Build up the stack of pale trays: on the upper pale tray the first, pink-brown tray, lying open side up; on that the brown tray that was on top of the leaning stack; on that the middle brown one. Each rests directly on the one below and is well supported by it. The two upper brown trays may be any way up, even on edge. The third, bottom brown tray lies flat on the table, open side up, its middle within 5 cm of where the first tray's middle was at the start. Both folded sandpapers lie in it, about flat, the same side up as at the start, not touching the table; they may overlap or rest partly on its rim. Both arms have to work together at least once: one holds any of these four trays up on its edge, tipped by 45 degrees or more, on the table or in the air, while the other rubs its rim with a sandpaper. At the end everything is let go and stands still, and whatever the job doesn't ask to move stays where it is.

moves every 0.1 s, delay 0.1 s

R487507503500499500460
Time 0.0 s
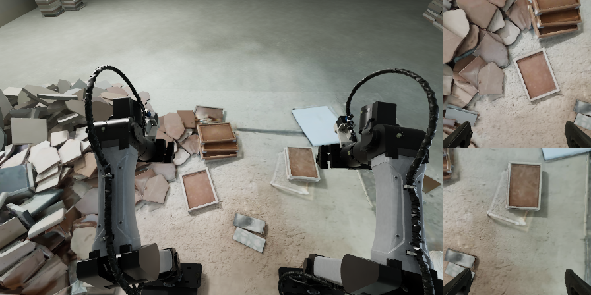C551 R583628341502589546600499496093 L448628348505589546600497495093

R474514506500498500460
R469517507500497500465
R468514508501499500485
R470512510503501500492
R470512510503501500500
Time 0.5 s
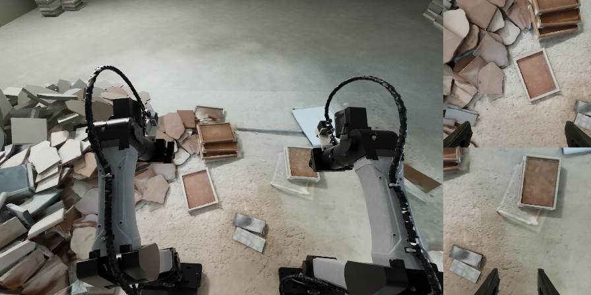C551 R572635343499590543600500503040 L448628348505589546600497495093

R469514510503501500500
R469514511503501500500
R467515512503501500500
R467516513503501500500
R466518514502501500500
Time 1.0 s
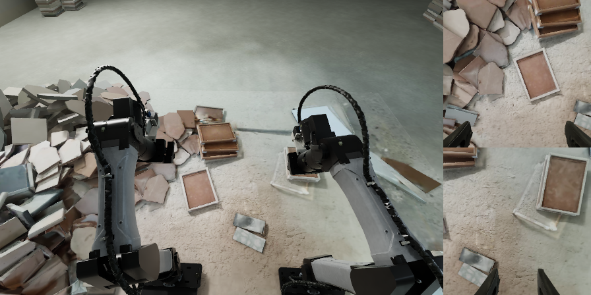C551 R557643345496590543600500509040 L448628348505589546600497495093

R466521515
R465521515502501500500
R465520515502501500500
R465519515502500500500
R464519516
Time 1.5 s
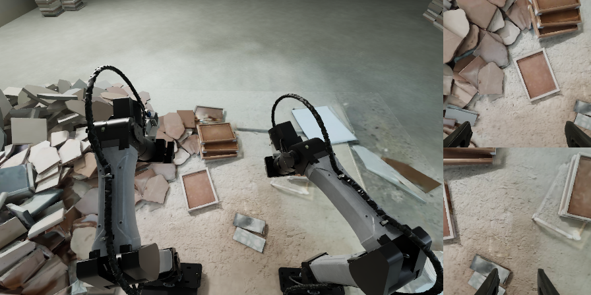C551 R541651349494590542599501513040 L448628348505589546600497495093

R464521515502500500500
R464521514501500500500
R465521514501500499500
R464520514502500499500
R462518515502499500500
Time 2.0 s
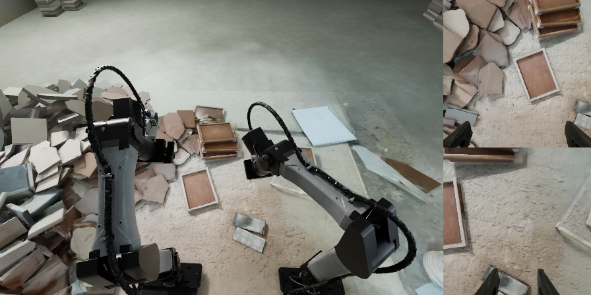C551 R526661352493591540598500517040 L448628348505589546600497495093

R461515517503499501500
R460512518504499502500
R460512518504499502500
R459513517504499501500
R459514517503499501500
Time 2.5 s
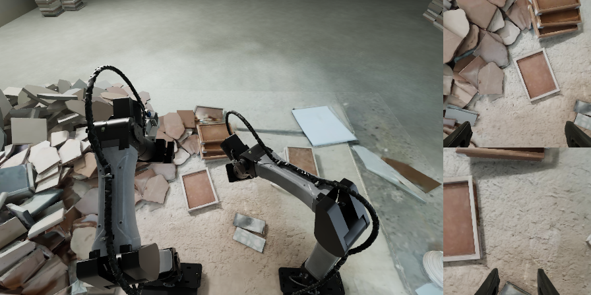C551 R511671356491592539598500522040 L448628348505589546600497495093

R460515516503499501500
R461517516503499501500
R462518515503498501500
R464517514
R473511511
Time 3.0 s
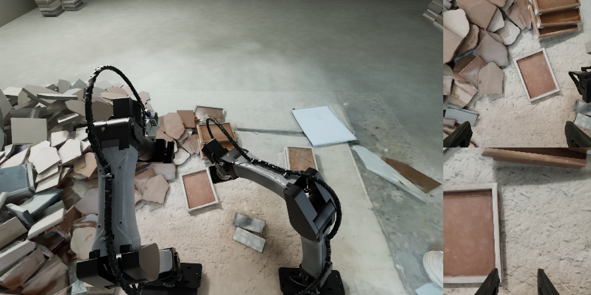C551 R495680360488592538596501526040 L448628348505589546600497495093

R481511509502500500500
R487511508
R490513508
R491514506
R491512505
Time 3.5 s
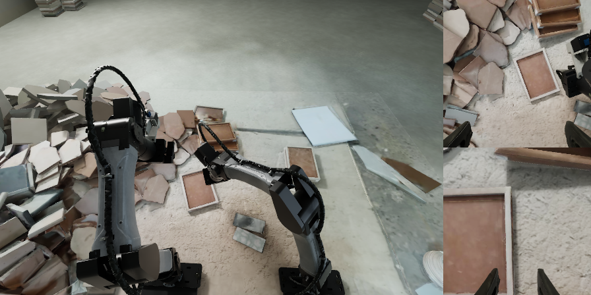C551 R489686362488592538596502527040 L448628348505589546600497495093

R492509505
R493509504
R494510503
R495510503502500499500
R495509503
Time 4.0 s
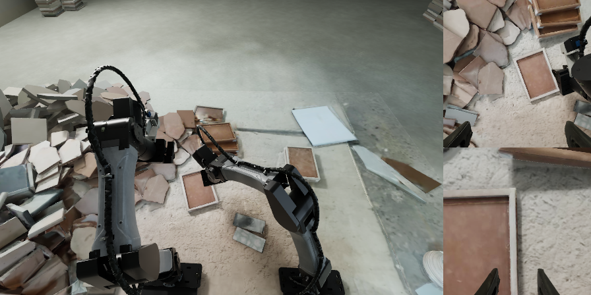C551 R487690363487591539596502528040 L448628348505589546600497495093

R497508502
R499508501
R501508500
R501507499
R501507499
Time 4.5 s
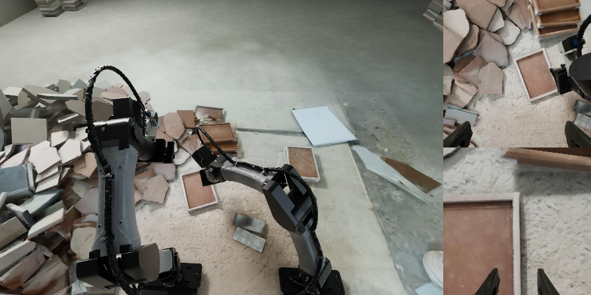C551 R485690364485590540596503528040 L448628348505589546600497495093

R502507499500500497500
R502507499
R501504499
R501502499
hold
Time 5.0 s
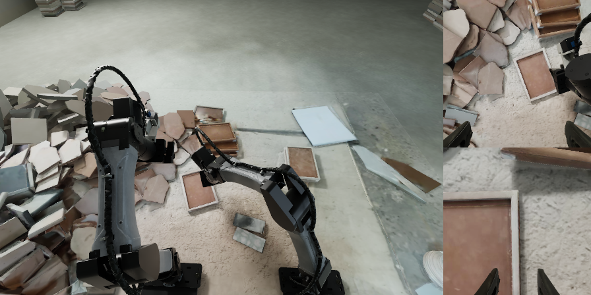C551 R486692364487591540596501528040 L448628348505589546600497495093

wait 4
R499506501
R498511501499499500500
R497517501
R497519501
R497513500
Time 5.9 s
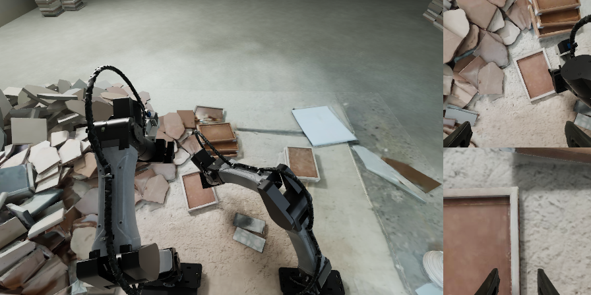C551 R486695363488591540596500528040 L448628348505589546600497495093

R496510501
R496508501
R496509501
R497508500
R497507500
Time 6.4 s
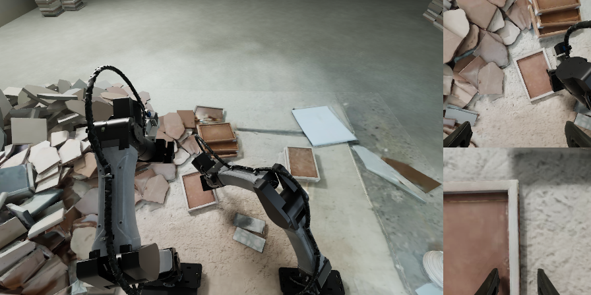C551 R486700363489591540596500528040 L448628348505589546600497495093

R497506500
R497508500
R498510499
R499510499
R500510497
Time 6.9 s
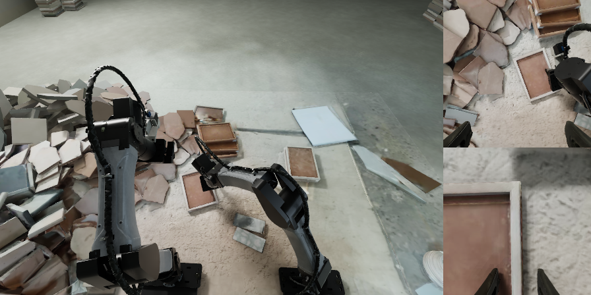C551 R485701364487590541596501528039 L448628348505589546600497495093

R501510497
R502510496498499499500
R502510496497499498500
R502510496497499498500
R502510496497499498500
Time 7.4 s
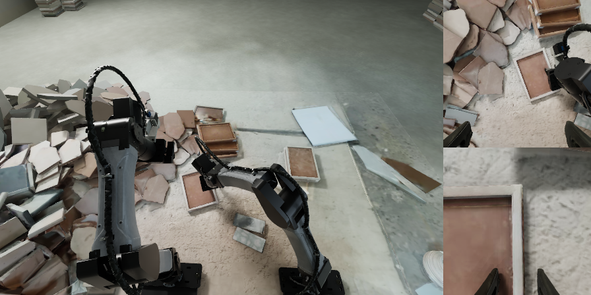C551 R484701365486590542596502528039 L448628348505589546600497495093

R502510496497499498500
R502510496497499498500
R502506496497499498460
R502502496497499498460
R505502496497499497483
R504503494496499498492
R503497495497500499492
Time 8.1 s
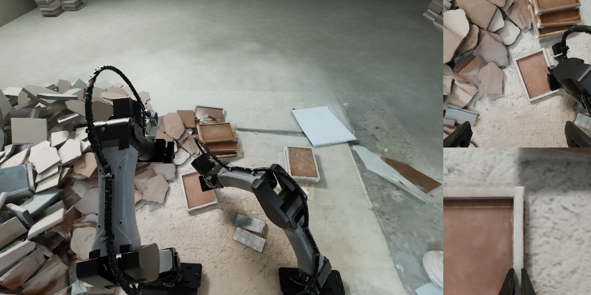C551 R484701365486589543596501529008 L448628348505589546600497495093

R503492495498500500492
R503487495499500500492
R503481496
R503472496
R503463496
R503464496
R502465498
R500466499
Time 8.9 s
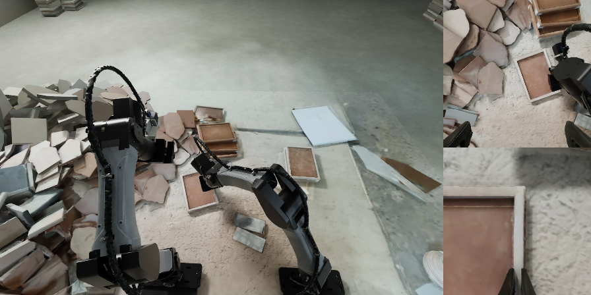C551 R485701364488591541596499529008 L448628348505589546600497495093

R499466500502500503492
R500466500502500503492
R498468501503500503492
R495471504504500504492
R490474509506500506492
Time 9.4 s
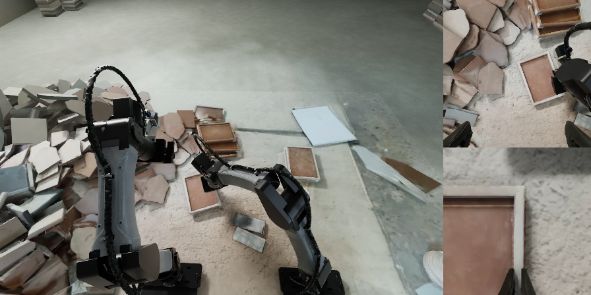C551 R488699361493593536596496529008 L448628348505589546600497495093

R486477513507500508492
R484479515508500509492
R485482514507500508492
R487487512506500507492
R490493509504501505492
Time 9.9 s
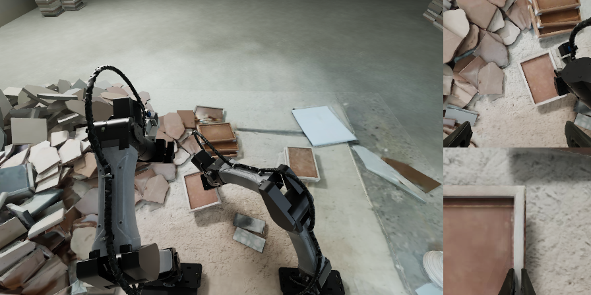C551 R487694362490592539595498530008 L448628348505589546600497495093

R494498505502500503492
R497501502
R499502501
R499502500
R500502500
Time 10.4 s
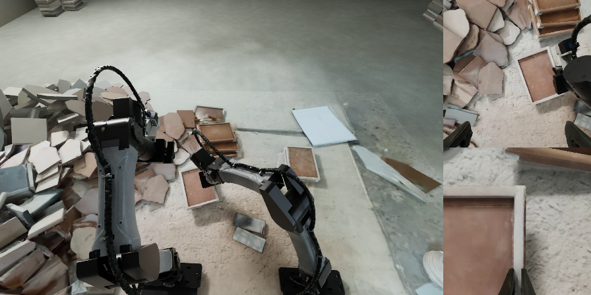C551 R485692364487590542596500530008 L448628348505589546600497495093

R500502499
R500502499
R509484501500501500492
R517465503500502500492
R531464506500503500492
R541466508500504500492
R550477511500505500492
R542495504498503497492
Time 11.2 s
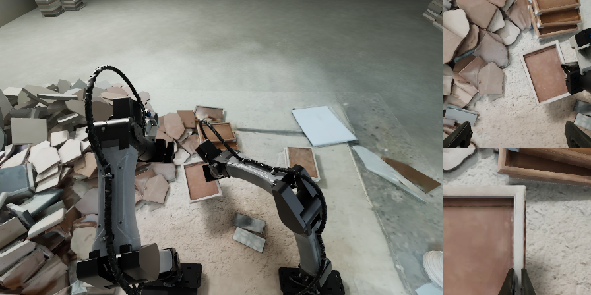C551 R491681366485588544596503527008 L448628348505589546600497495093

R542510498496502495492
R542516497495501495492
R546514497495501496492
R534507499497501498492
R536501504
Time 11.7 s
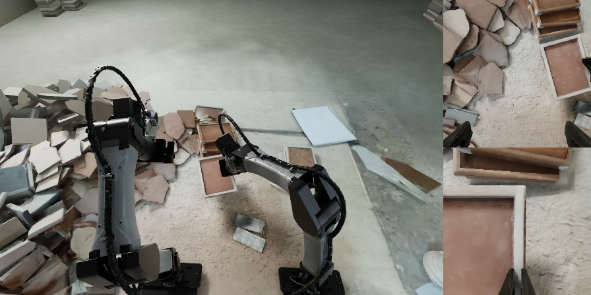C551 R507681369490590543598501522008 L448628348505589546600497495093

R538501505500502500492
R544504504499502499492
R534507501497501499492
R535508502497501499492
R535508501497501499492
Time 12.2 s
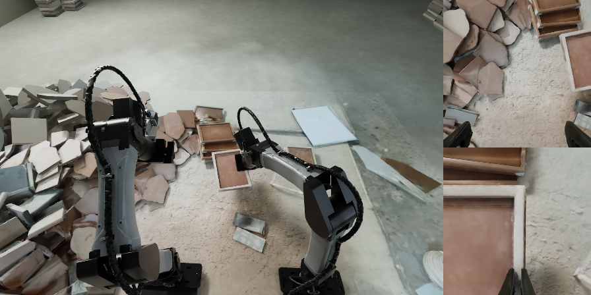C551 R522678374492589545599500516008 L448628348505589546600497495093

R540508500497501500492
R530508498
R533507500498501500492
R534508501498500500492
R539508501497500501492
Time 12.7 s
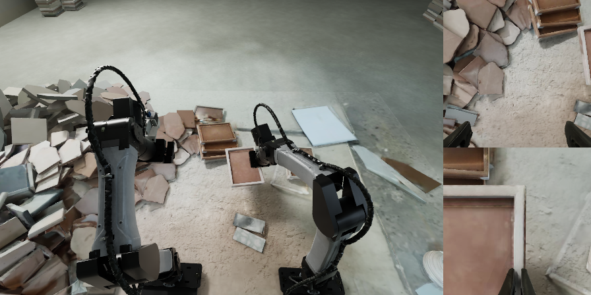C551 R536678377495589545599500511008 L448628348505589546600497495093

R529508498497500501492
R531508499497500501492
R532509499497500501492
R536509500496500502492
R527509498496500502492
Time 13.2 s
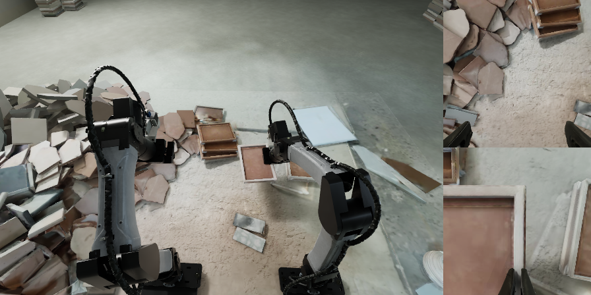C551 R550677380497589546600500508008 L448628348505589546600497495093

R530509499496500501492
R530508500497499502492
R534508502496499502492
R525508501497499503492
R528507504497500502492
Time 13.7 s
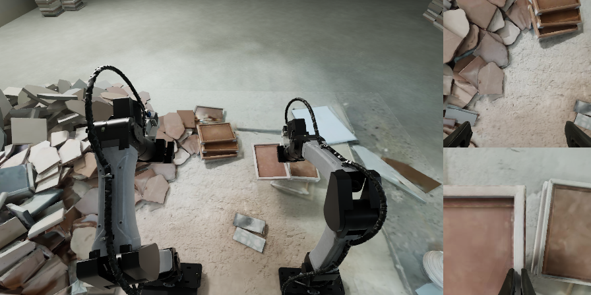C551 R566677382500589546600499503008 L448628348505589546600497495093

R528511504496500503492
R533512506495500504492
R523516504494499504492
R527520502493499504492
R527523500492499504492
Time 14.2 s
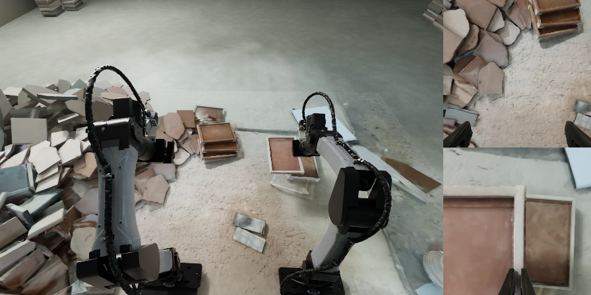C551 R580673386503587549600498497008 L448628348505589546600497495093

R532522502492499505492
R522521501493499505492
R525521501493500505492
R525522501493499505492
R531524503493500506492
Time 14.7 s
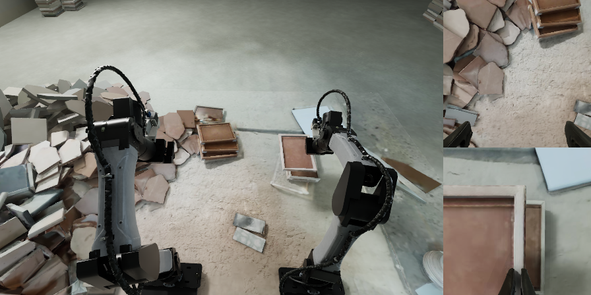C551 R594673389506587548600497493008 L448628348505589546600497495093

R521525501493499506492
R519533498493499506492
R513540497493498506492
R510544498493498507492
R507542501494498507492
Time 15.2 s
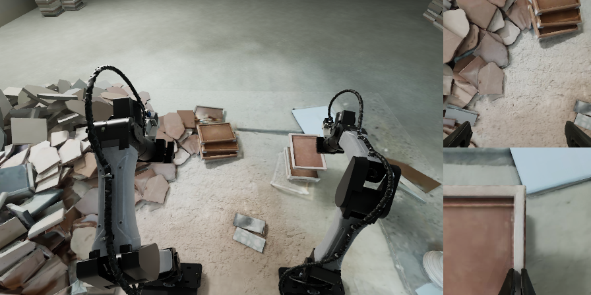C551 R606676390508588547599496490008 L448628348505589546600497495093

R502538501496498507492
R499534500497498506492
R495530500498497506492
R493533498496497507492
R491538494494497507492
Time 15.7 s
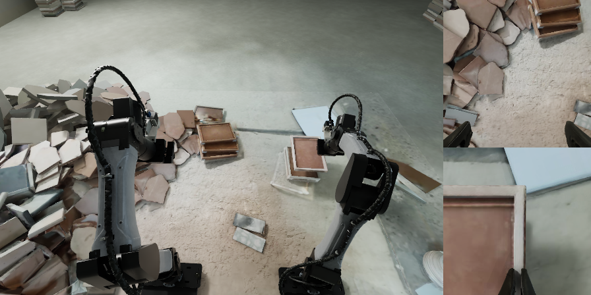C551 R609681393509587548599496490008 L448628348505589546600497495093

R490542491493497508492
R490543490493498508492
R490543490493498508492
R491539490493498507492
R491535491494498507492
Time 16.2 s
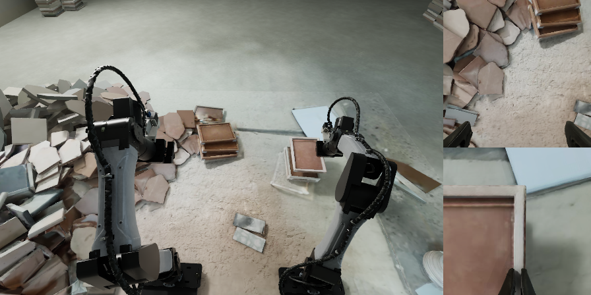C551 R609684393508588548599496490008 L448628348505589546600497495093

R491533491494498507492
R491532490494498507492
R491531490493498507492
R490532489493498508492
R491529490493498507492
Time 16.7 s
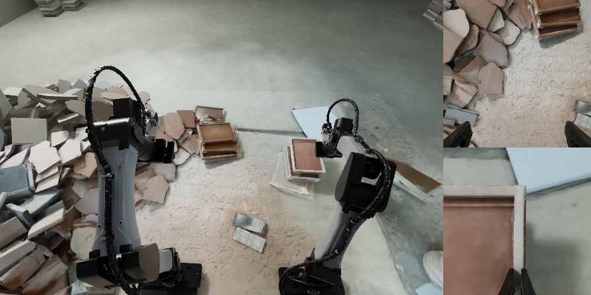C551 R609687393507588548600497491008 L448628348505589546600497495093

R493521491495498505492
R496509494497499503492
R498499497
R499496500
R499496500
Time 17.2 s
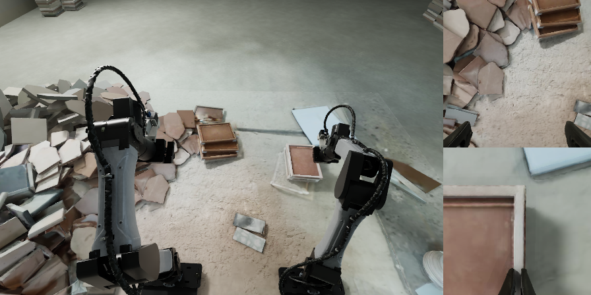C551 R607694391502590543600501492008 L448628348505589546600497495093

R500496500
R500496500
R500496500500500500531
R500496500500500500531
R502497500500501499523
R503506492496502498500
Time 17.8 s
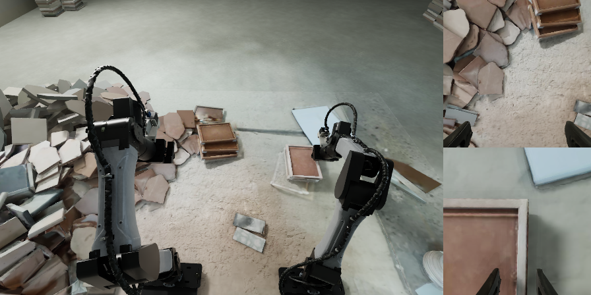C551 R606690393499588547600504494038 L448628348505589546600497495093

R503512489494502498500
R502513489494502498500
R502507490495501498500
R501500491495501499500
R499490493496500500500
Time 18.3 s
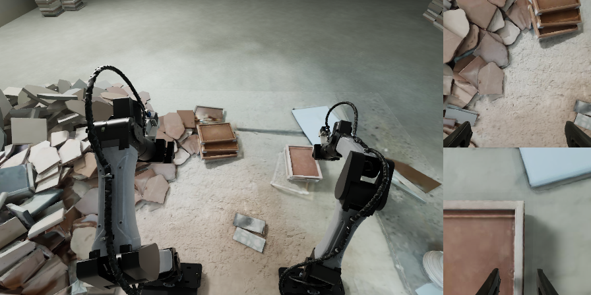C551 R607690392501589546600502493038 L448628348505589546600497495093

R499480496
R493460503501499500500
R486446507503499500500
R473454512505498500500
R462469515505497501500
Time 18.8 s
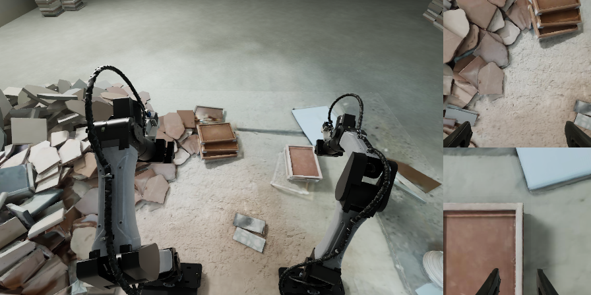C551 R607680393501589546600503492038 L448628348505589546600497495093

R453487516504496503500
R466498512502498503500
R470499514504499502500
R468499517506499502500
R462500521508498502500
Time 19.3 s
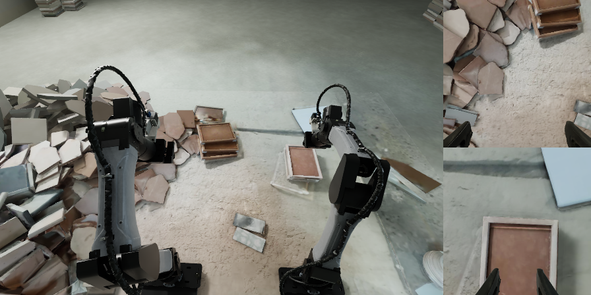C551 R592674398497587550600505496038 L448628348505589546600497495093

R468500517507498502500
R467499519507498501500
R468498520508498501500
R462499523509498502500
R469502518507498502500
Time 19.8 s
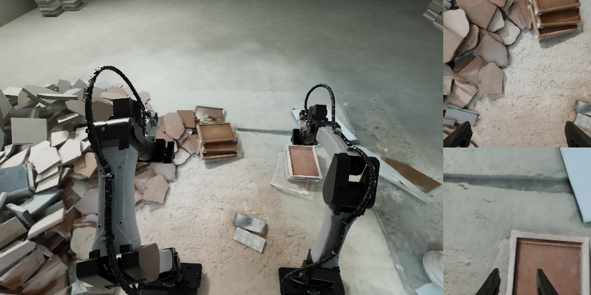C551 R579673404494582556600508500038 L448628348505589546600497495093

R467504519507498502500
R467506520507498502500
R461508523507498502500
R468511519505498501500
R467515520504498501500
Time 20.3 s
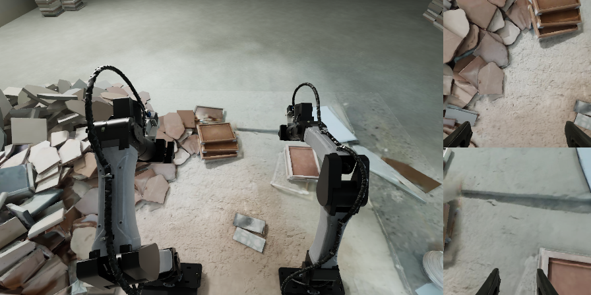C551 R565670410488576564599511506038 L448628348505589546600497495093

R468515522505498501500
R463513526507498501500
R469509523506498501500
R467505525507498502500
R466503527508499502500
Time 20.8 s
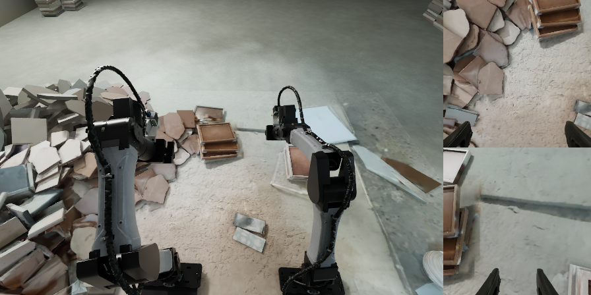C551 R552673414484573567599512511038 L448628348505589546600497495093

R461504530509499502500
R467507523507498501500
R466509522507498501500
R467508524507499501500
R461506529509499502500
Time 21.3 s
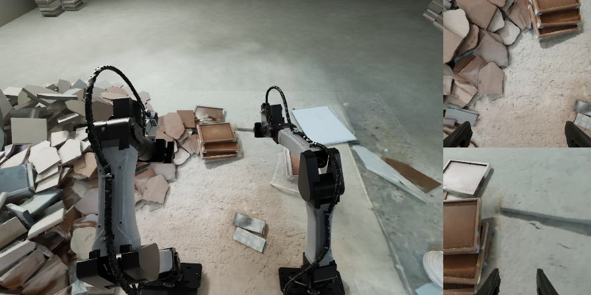C551 R539673421480567572598514515038 L448628348505589546600497495093

R468507523507499501500
R466509521507498501500
R466510522507498501500
R465510525508499502500
R467512521507498501500
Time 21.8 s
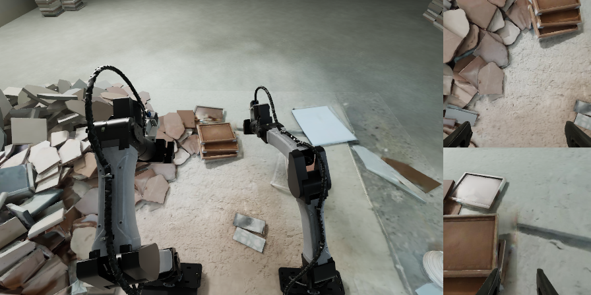C551 R526672428476560576597515519038 L448628348505589546600497495093

R473518516505499501500
R482521514504500501500
R487522513504500500500
R488522511504500500500
R488519510504500500500
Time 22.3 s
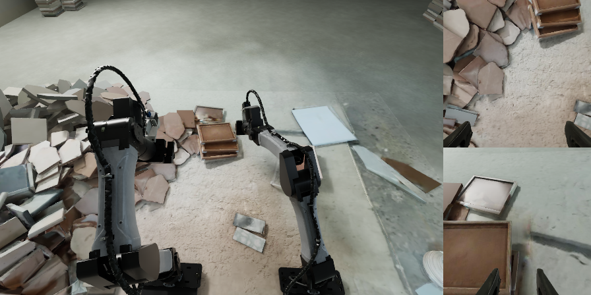C551 R519677432474557578596515521038 L448628348505589546600497495093

R487516509504500500500
R488516509503500500500
R488517509
R489518509
R490517507502500500500
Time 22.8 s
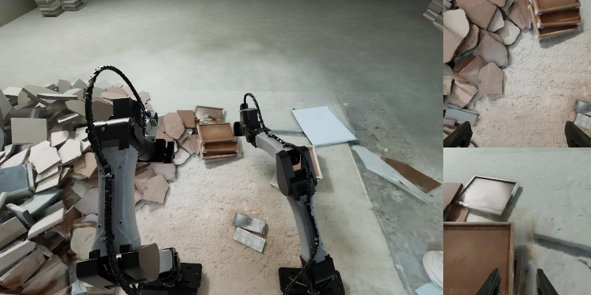C551 R516679433473555579596515522038 L448628348505589546600497495093

R492515506
R493512505
R493511505
R493512504
R494512504
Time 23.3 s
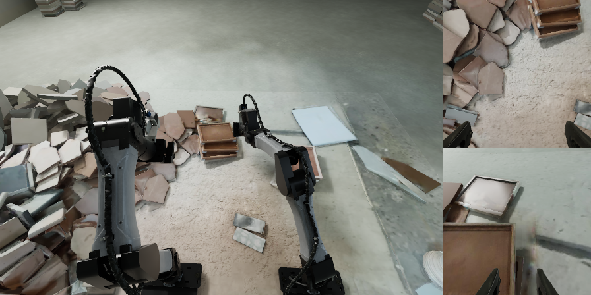C551 R516680434473555579596515522038 L448628348505589546600497495093

R495512503
R497507502
R499500502
R500496502
R500495502
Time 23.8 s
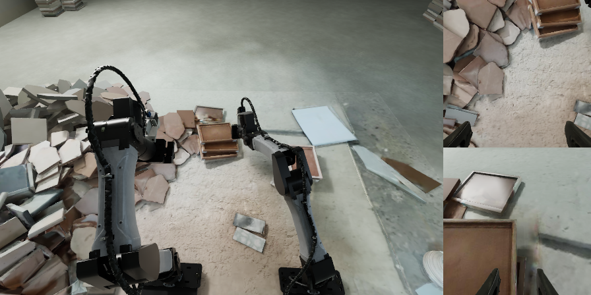C551 R514684435473555579596515522038 L448628348505589546600497495093

hold
hold
hold
hold
hold
hold
R500502499
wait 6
R498505503
R496510507501500500500
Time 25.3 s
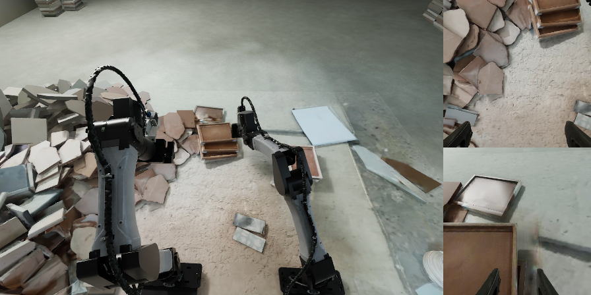C551 R514683435473554580596515522038 L448628348505589546600497495093

R493514510
R492518510501501499500
R492517510
R492515509
R495514506
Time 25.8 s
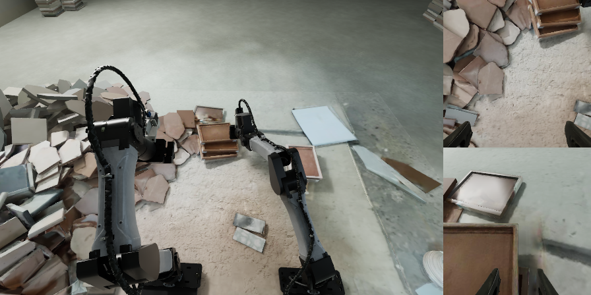C551 R512689438474554580597514522038 L448628348505589546600497495093

R497513504
R498511502
R498506503
R497506502
R497507502
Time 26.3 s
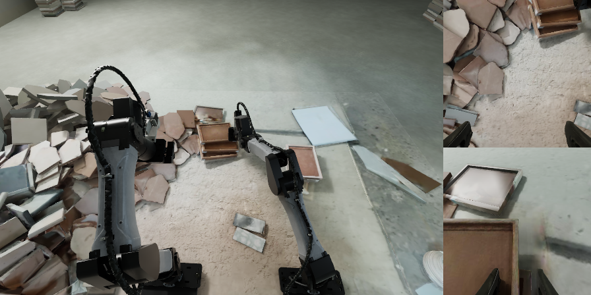C551 R511693439474554580597514522038 L448628348505589546600497495093

R497510501
R498513501
R498513500
R499513499
R499513498
